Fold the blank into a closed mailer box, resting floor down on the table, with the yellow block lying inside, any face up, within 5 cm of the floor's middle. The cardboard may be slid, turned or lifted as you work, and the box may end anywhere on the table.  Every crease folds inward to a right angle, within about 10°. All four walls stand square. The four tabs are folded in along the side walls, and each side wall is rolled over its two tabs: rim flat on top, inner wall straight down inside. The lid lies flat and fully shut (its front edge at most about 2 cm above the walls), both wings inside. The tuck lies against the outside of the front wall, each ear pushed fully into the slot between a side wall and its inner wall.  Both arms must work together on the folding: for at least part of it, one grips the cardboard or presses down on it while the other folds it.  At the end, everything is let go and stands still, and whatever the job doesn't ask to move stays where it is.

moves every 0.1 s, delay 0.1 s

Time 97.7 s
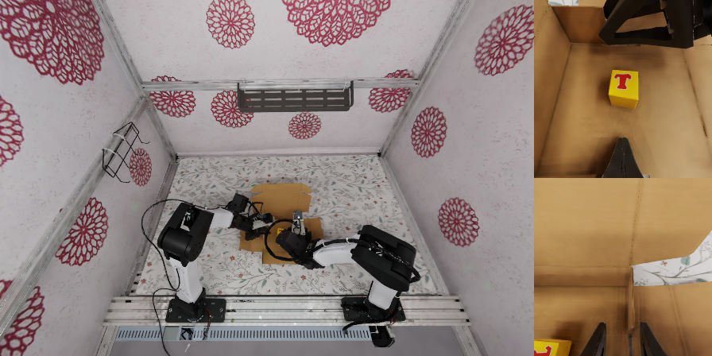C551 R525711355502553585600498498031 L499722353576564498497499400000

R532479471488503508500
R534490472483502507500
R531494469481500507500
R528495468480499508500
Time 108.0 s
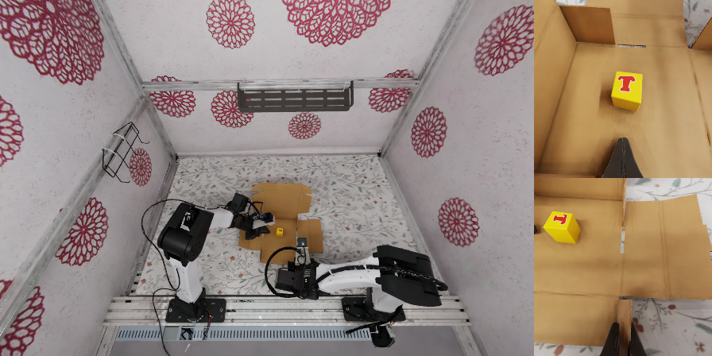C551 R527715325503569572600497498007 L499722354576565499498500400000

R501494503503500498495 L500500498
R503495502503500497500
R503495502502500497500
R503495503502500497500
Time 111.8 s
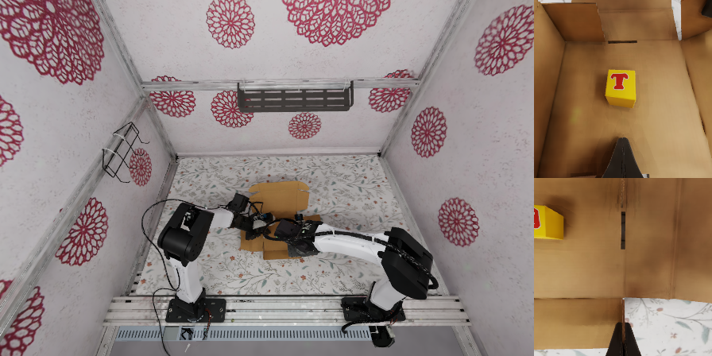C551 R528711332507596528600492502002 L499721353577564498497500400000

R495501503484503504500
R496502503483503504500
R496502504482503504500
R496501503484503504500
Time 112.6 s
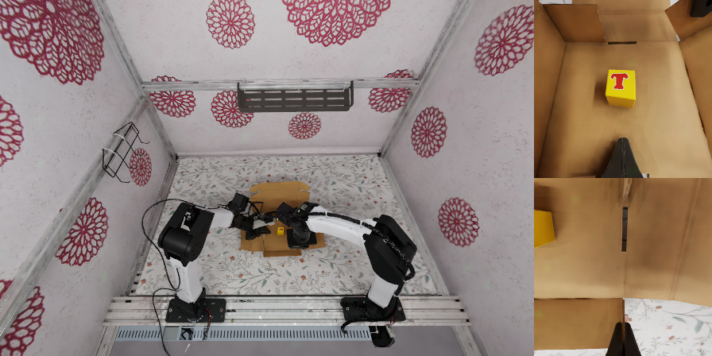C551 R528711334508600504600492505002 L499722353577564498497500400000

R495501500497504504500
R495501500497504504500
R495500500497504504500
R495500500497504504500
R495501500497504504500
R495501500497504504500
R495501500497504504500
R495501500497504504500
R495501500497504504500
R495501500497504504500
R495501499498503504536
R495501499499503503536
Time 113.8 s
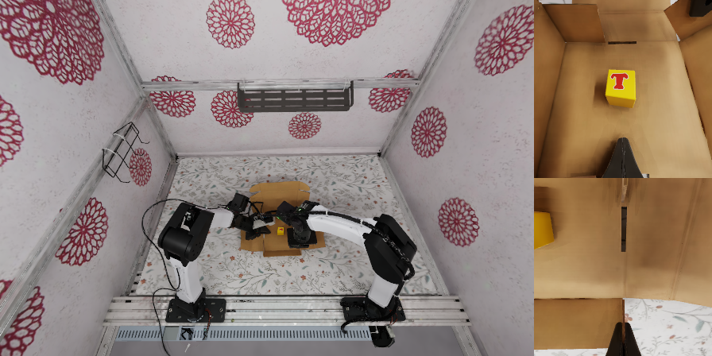C551 R529711335507600503600493503009 L499722353576564498497500400000

R494501498507501503522
R494501497515500503500
R496501496522499502500
R495497496526499503500
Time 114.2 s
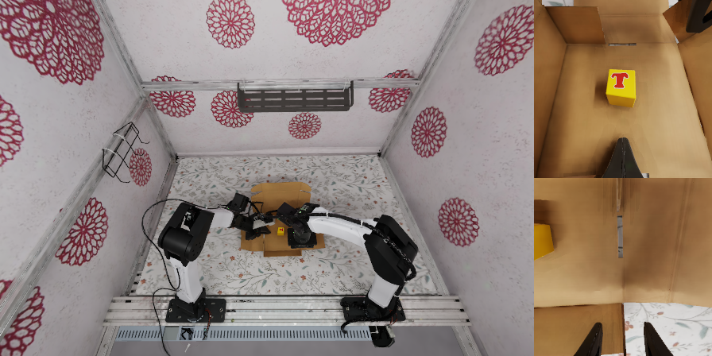C551 R529713335507599509600493501037 L499722353576565498498499400000

R493494502529500505500
R494495506530501505500
R495496506531501505500
R495495506531501505500
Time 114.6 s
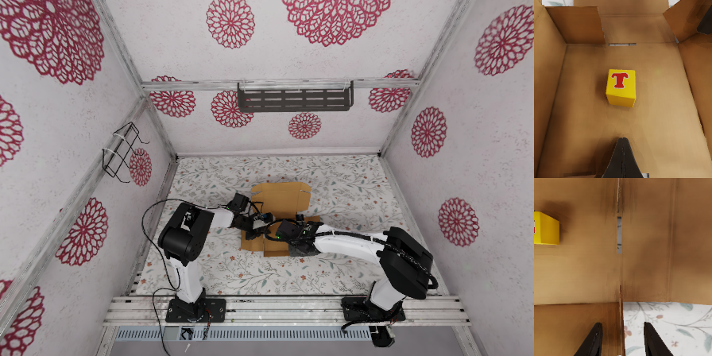C551 R529713333507594534600492502037 L499722353576565498498499400000

R494493506532500505500
R494491507532501506500
R494491507532501506500
R495490506532501507500
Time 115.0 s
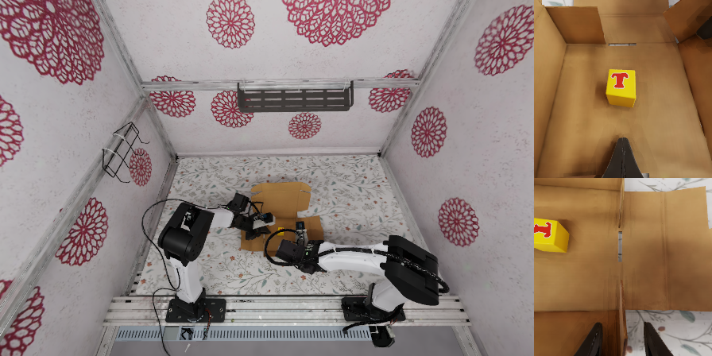C551 R529714333507581558600490502037 L499722353576565498498499400000

R495489506524501507500
R495489506516501506500
R495490505510502506500
R497494502506501504500
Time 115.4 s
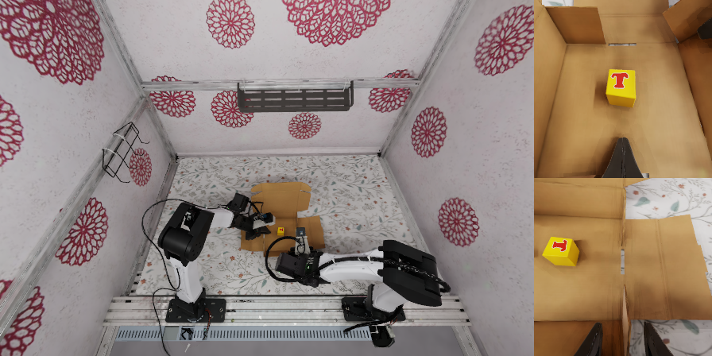C551 R528712334505567574600492500037 L499722353576565498498499400000

R499497500504500503500
R500498499502500502500
R500499498
R500500497
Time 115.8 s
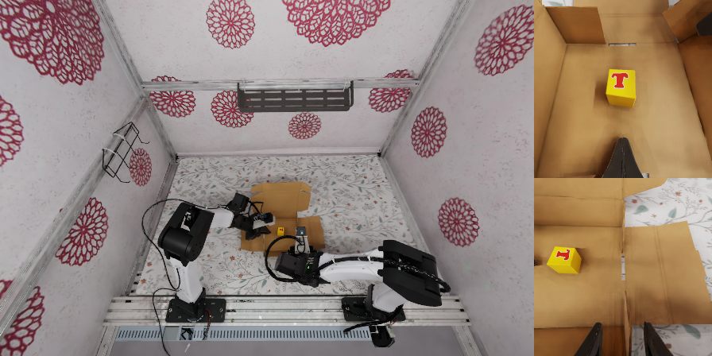C551 R528711335505565575600494499037 L499722353576565498498499400000

R500500497
R500499497
R500499498
R500499497
R500499497
R500500497
R502500499502497501495
R503500501502495501495 L499500500
R503500500502495501492
R501497500501496502492
R498496499501497503492
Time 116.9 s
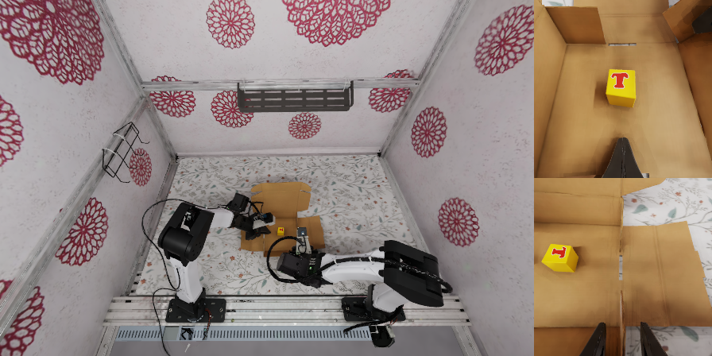C551 R529712335504565576600493501029 L499722353576565498498499400000

R499497498501498503492
R499499498500498502492
R500499498500498502492
R500499498500498502492
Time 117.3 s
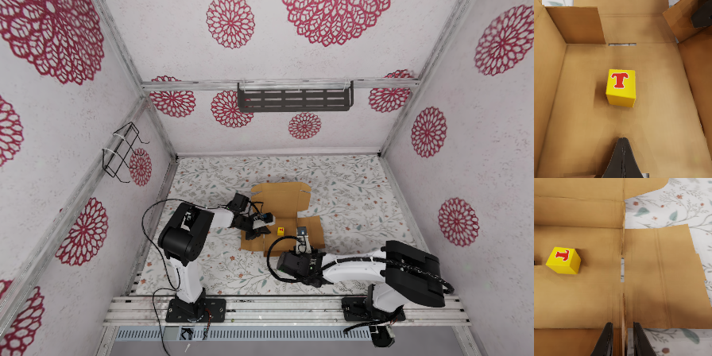C551 R529712336503565576600494501018 L499722353576565498498499400000

R500499497500498502493
R499499497500498502494
R499499497500498502495
R499499497500498502495
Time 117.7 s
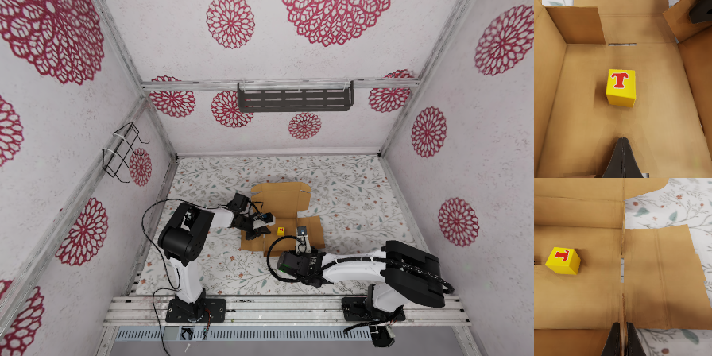C551 R529712336503565576600494501005 L499722353576565498498499400000

R499499497
R500499497
R500499497
R500500498
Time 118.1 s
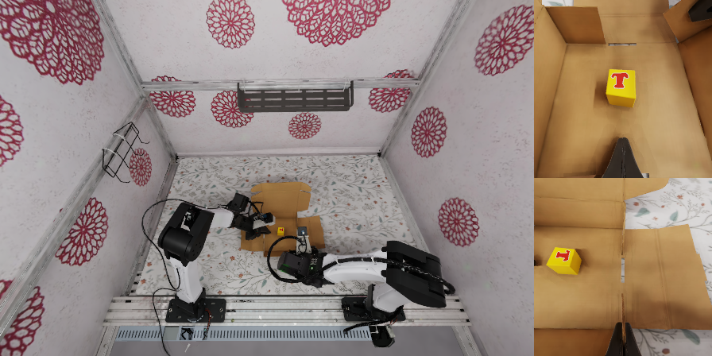C551 R529711336502564576600495502002 L499722353576565498497499400000

R500500500494499500506
R500500503488499500500
R499500505482499500500
R499501505479498499500
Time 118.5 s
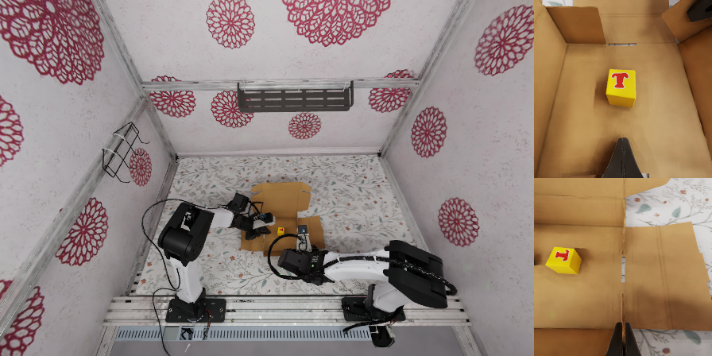C551 R529712336501569572600496502002 L499722353576565498497499400000

R499501505479498499500
R499502505479498499500
R498503504479498498500
R497505503479497498500
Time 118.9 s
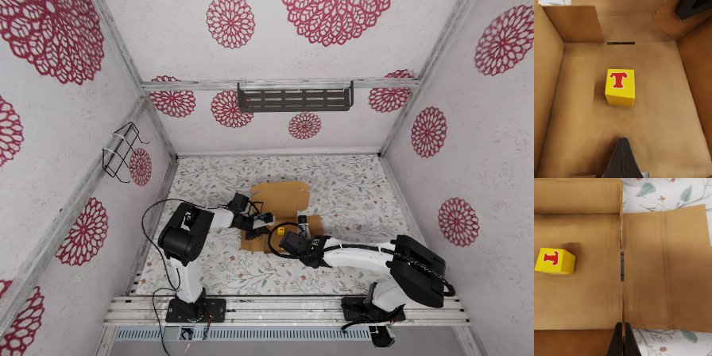C551 R529712339502583556600497502002 L499722353577564498497500400000

R497505503478497498500
R497506503478497499500
R497506503478497499500
R497506502479497499500
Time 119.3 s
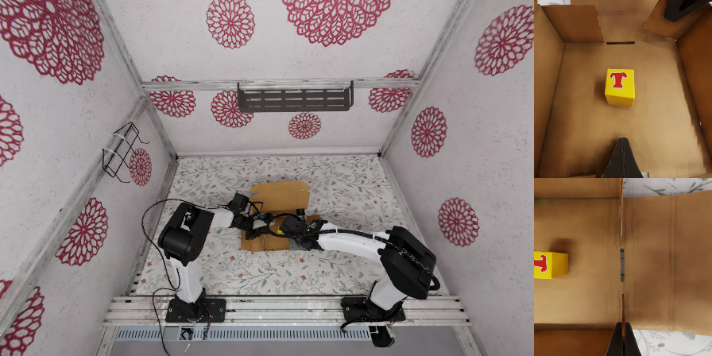C551 R529713341502593537600497502002 L499722353577564498497500400000

R497506502479497499500
R497507502479497500500
R497505500484498500500
R497503499491498500500
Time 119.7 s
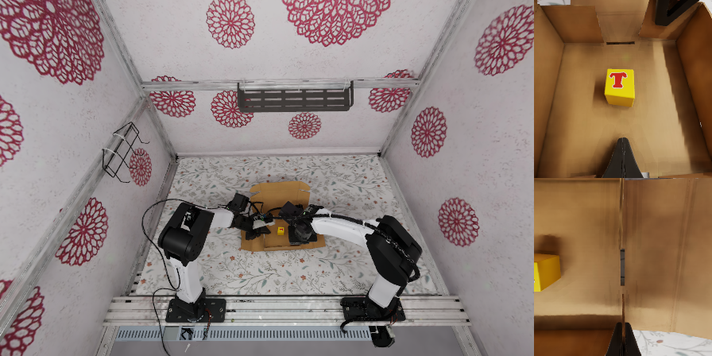C551 R529714343503599517600496503002 L499722353577564498497500400000

R497502498496498500500
R497501497497498500500
R496501498497498501500
R496501498498498501500
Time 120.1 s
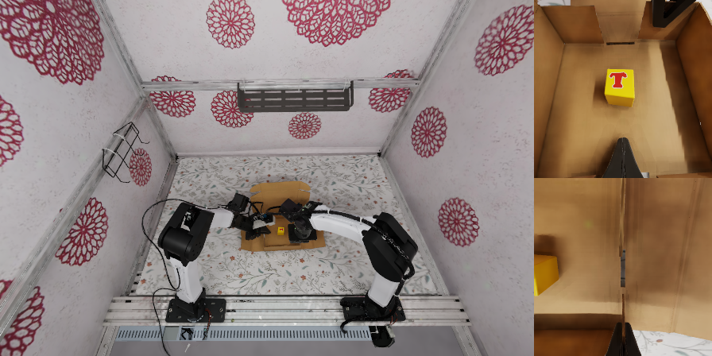C551 R529715343503599513600497504002 L499722353577564498497500400000

R496501498
R496501498
R497501498
R497501497
R497501497
R497501497
R497501498
R497501498497499500530 L500500500
R497501498497499500530 L500500501
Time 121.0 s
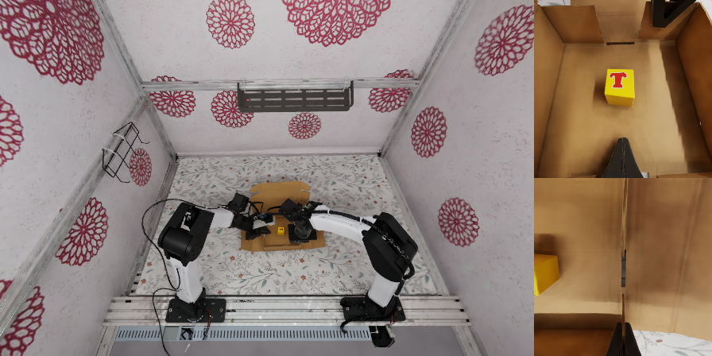C551 R529715343503599513600497504008 L499722353576564498497500400000

R497487496498499501518
R499473493
R499460491
R507462495503500504500
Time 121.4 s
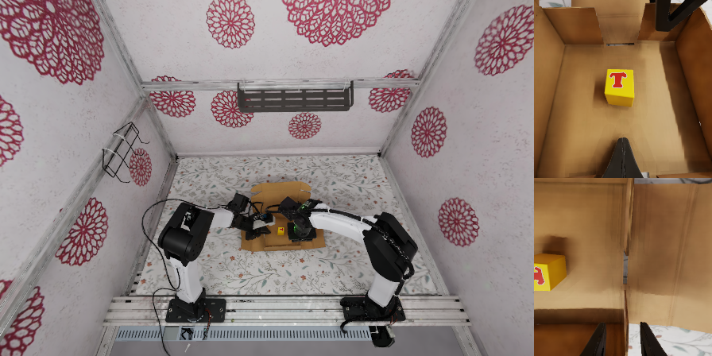C551 R528711343503599513600497505031 L499722353576564498497500400000

R516470497508501508500
R525481499510502509500
R527488504512503510500
R521489511515502512500
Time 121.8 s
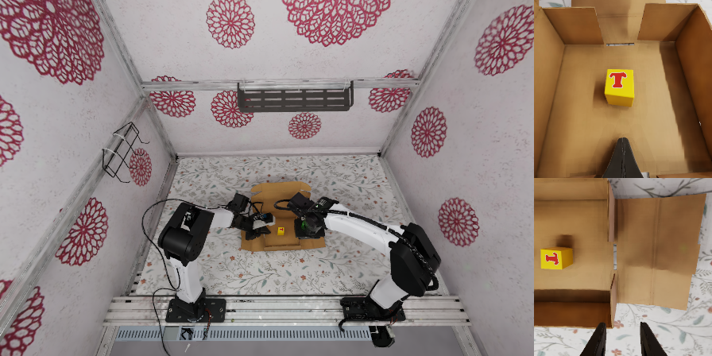C551 R534701342497598520600503502031 L499722353576564498497500400000

R518488514517502512500
R518493515519502513500
R517498515520502513500
R510501512515501510500
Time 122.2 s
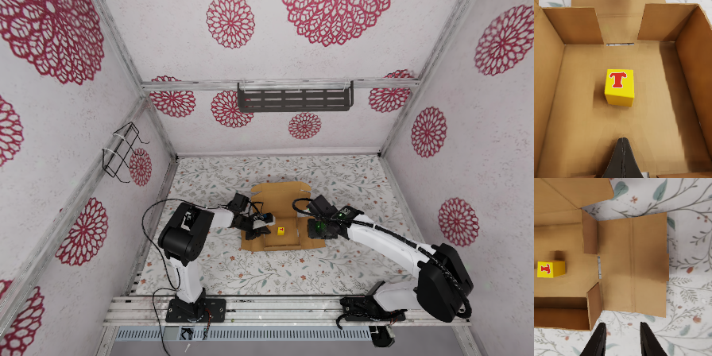C551 R543700344488593535599514499031 L499722353576564498497500400000

R506500514514500509500
R503498516515500510500
R507500513514500510500
R502497509511499508500
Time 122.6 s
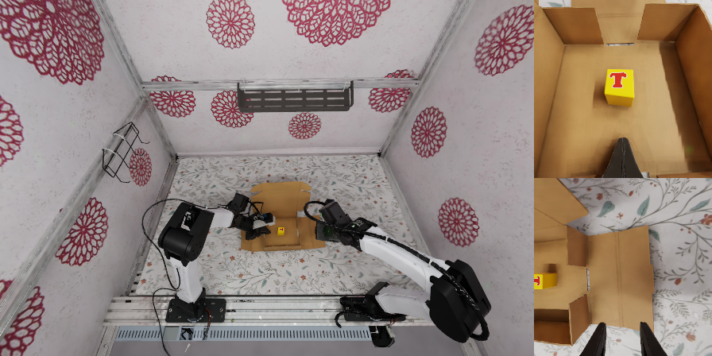C551 R549702346483587546598520498031 L499722353576564498497500400000

R498494510510499508500
R497495509509498508500
R500499507508499507500
R501499506508499507500
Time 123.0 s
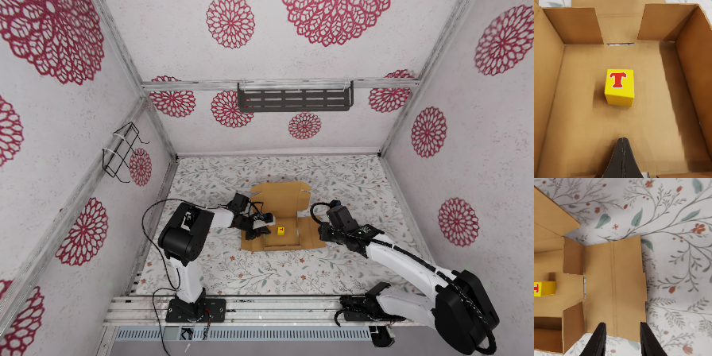C551 R551703347480583553597525498031 L499722353576564498497500400000

R500498507509499507500
R500497507509499507500
R498496506508498506500
R495494506506498506500
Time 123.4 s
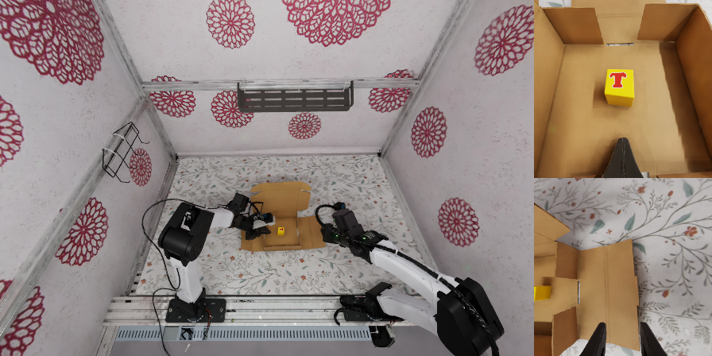C551 R554704348479579557596528497031 L499722353576564498497500400000

R493494505505498505500
R493495504503498504500
R494496503503498503500
R494497502503498503500
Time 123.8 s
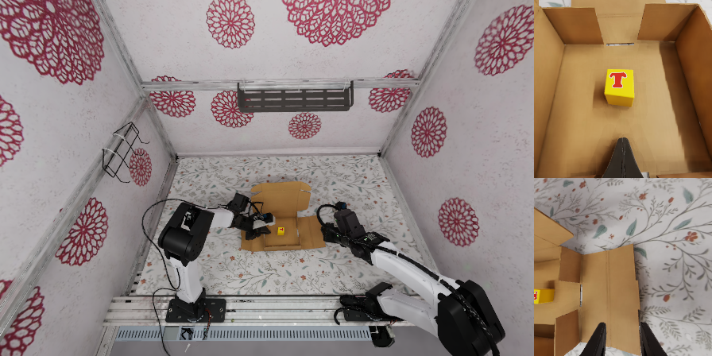C551 R554703349477577559596529498031 L499722353576564498497500400000

R494497502503498503500
R494497502502498503500
R494497501502498503500
R495497501502498503500
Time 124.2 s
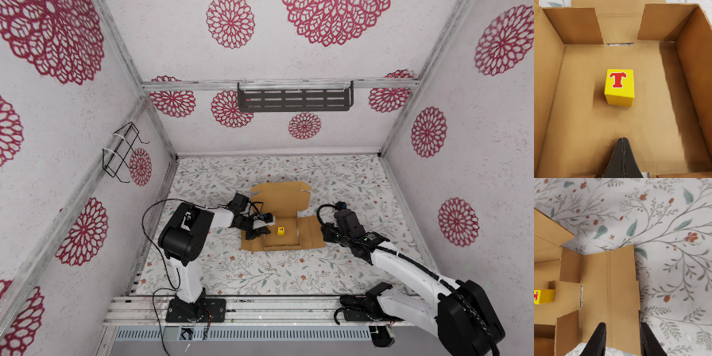C551 R554703349477577559595530498031 L499722353576564498497500400000

R495497501502498503500
R495497501502498503500
R495497501502498503500
R495497502502498503500
R495498502502498502500
R497498501
R498499501
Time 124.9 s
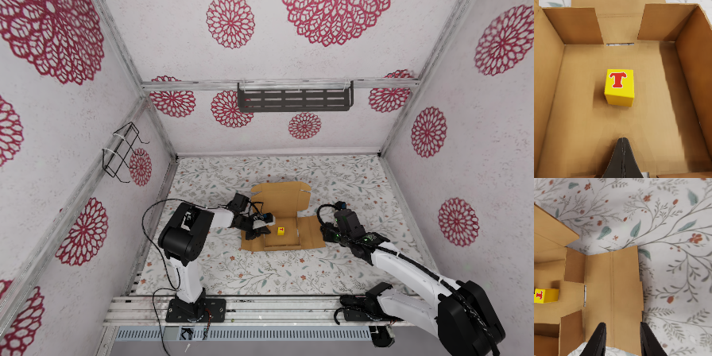C551 R553703349475576560595531500031 L499722353576564498497500400000

R498500501
R498500501
R498500501
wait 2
R502514502
R506525504500498501500 L500500500
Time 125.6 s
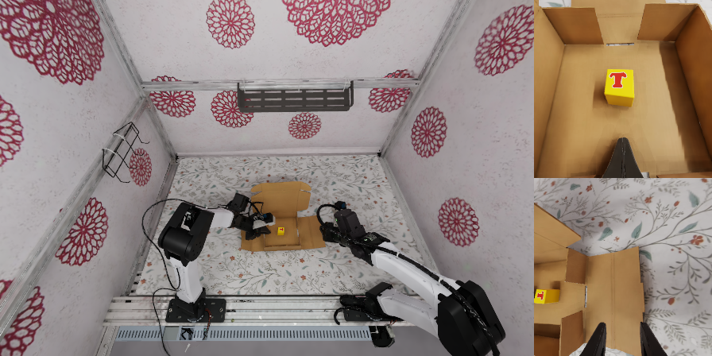C551 R553703349475576560595531500031 L499722353576564498497500400000

R508531505
R505525506
R497515507504497502500
R494510507504497502500
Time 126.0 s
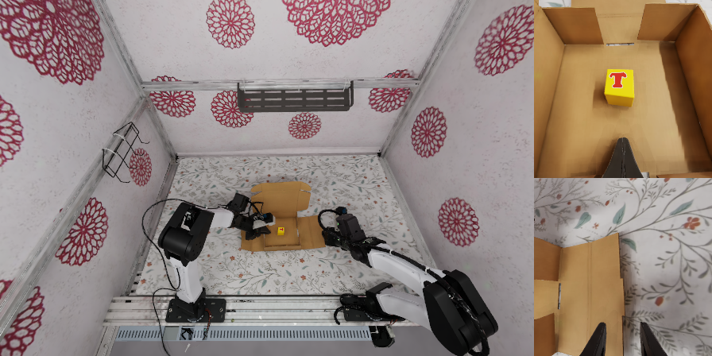C551 R556713349475578558595530499031 L499722353576564498497500400000

R494509506504498502500
R495505505503499501500
R496504504
R496504504
